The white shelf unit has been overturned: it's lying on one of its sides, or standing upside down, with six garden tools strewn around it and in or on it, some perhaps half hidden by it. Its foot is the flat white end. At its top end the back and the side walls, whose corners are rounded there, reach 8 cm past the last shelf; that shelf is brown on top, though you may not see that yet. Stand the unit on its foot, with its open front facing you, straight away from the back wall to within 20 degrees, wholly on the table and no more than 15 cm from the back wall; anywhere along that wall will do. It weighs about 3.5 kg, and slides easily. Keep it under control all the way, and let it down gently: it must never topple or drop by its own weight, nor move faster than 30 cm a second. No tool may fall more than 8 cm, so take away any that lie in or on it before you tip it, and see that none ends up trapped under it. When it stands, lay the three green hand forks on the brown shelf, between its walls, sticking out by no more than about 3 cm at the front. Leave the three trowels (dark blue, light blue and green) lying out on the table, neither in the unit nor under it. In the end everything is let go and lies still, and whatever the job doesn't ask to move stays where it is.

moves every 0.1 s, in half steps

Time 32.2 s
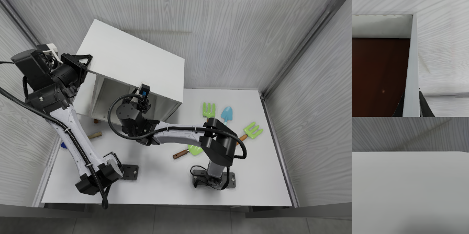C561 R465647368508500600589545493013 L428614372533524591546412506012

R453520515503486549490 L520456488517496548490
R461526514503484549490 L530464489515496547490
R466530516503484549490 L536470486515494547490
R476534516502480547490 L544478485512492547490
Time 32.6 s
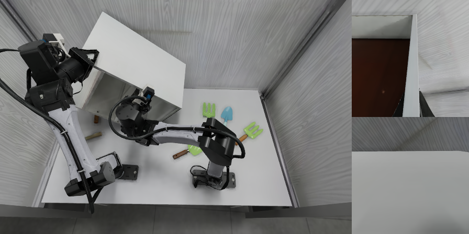C561 R467647368513500599580559489013 L436609372534526591560420501012

R483538517502478547490 L550488485511488546490
R491542516503472542490 L553498484509484542490
R493542518503468539490 L549506486507480538490
R478538520501466530490 L522512490505478531490
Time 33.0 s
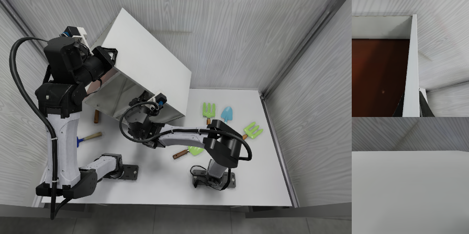C561 R476650366518500598568572488013 L452607371533528590573432494012

R478538523502464528490 L520516496504476529490
R481542526502464528490 L528520498504478529490
R478540526502464525490 L520520501502478528490
R482542524501464524490 L523526504502478528490
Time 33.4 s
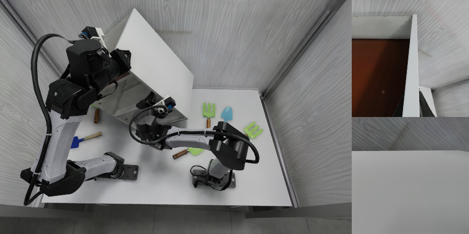C561 R481653366517500599560579490013 L462607370530529591579440494012

R488544524502464525490 L533530504503478531490
R483542523501466524490 L525530505502480528490
R485546524501468524490 L529532506501480530490
R489548522499468526490 L536536507503480531490
